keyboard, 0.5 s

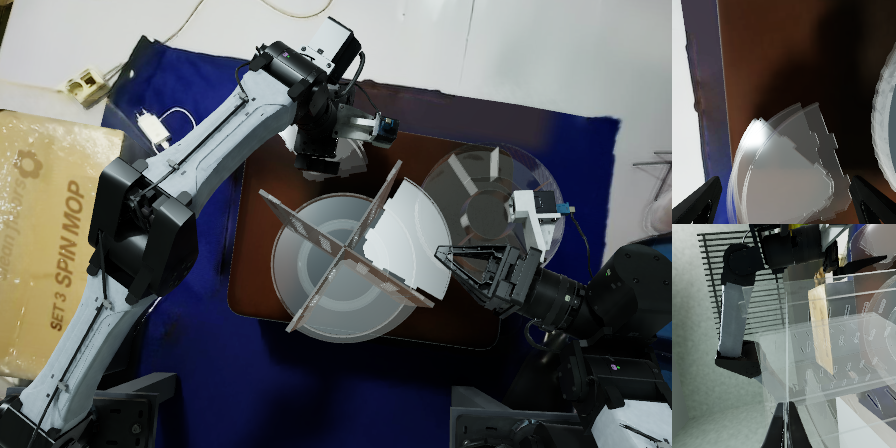R 127 568 58, -89 17 42, 12 98 -16, 3. L 2 777 266, 29 96 -3, -21 3 -98, 93. Camera 835, 0 99 16, 100 0 0

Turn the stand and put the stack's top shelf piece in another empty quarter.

R> a6 f17 s2 x3 L> d2 f7
